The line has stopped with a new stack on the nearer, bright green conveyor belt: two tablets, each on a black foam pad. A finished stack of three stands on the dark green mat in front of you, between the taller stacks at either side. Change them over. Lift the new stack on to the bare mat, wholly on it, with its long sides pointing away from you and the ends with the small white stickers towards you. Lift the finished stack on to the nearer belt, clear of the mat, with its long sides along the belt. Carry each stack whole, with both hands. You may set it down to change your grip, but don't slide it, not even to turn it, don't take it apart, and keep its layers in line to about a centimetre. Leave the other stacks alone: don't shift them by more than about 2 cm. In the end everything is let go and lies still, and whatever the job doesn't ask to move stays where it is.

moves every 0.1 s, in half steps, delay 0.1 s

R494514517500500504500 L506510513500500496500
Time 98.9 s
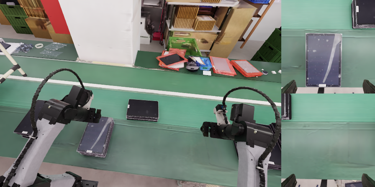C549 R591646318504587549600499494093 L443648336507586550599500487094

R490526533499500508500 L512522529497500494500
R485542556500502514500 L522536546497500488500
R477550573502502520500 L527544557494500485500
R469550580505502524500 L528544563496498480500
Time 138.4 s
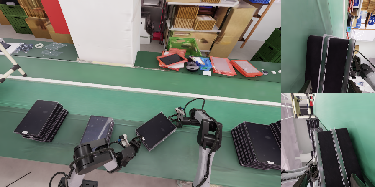C549 R560710367404522519522597502062 L509712334550529581521405521052

hold
hold
R497496504506498499500 L503498496500502498505
R495496507506498499500 L509494491500504496505
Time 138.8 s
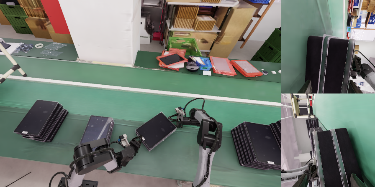C549 R560710367404522519523597504062 L508713334550529581521405521053

R493494507506496499500 L513490490499506494500
R491494509506496499500 L519484488499508490500
R491496509506496499500 L522480485499508488500
R492502503 L524480485499510488500
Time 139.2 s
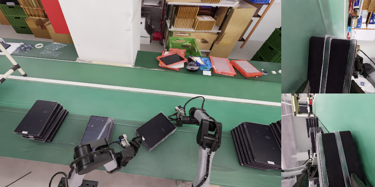C549 R559708368404522518524597509062 L508713334550530581522405521057

R496506500 L523480487499508488500
R496506500 L523480487499508488500
R498506500 L521480487499508488500
R498506500 L521480487499508488500
R498506500 L521480487499508488500
R498506500 L521480487499508488500
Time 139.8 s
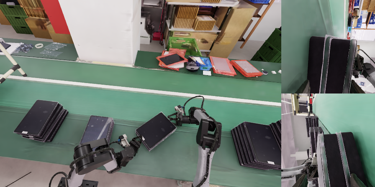C549 R559708368404522518524596510062 L508713334550530581522405522057

R498506500 L519480490501506490500
R498506500 L515480494501504490500
R498508498 L510480499501502492500
R500510498 L506480503503500494500
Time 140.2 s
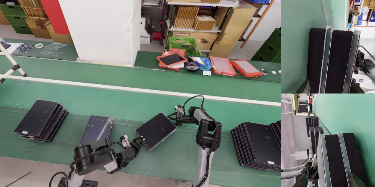C549 R559707369404522518524596510062 L510713331554530579520405523057

R500510498 L505482505503500494500
R500510498 L503484506
R500508498 L503488506
R500508498 L502490504
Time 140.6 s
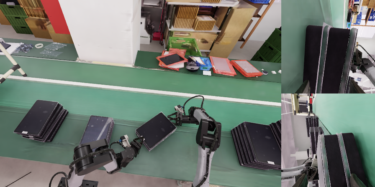C549 R559708369404522518524596510062 L511712331555529579519404522057

R500506498 L500494502
R500506498 L500496502
R500504498
R498504498
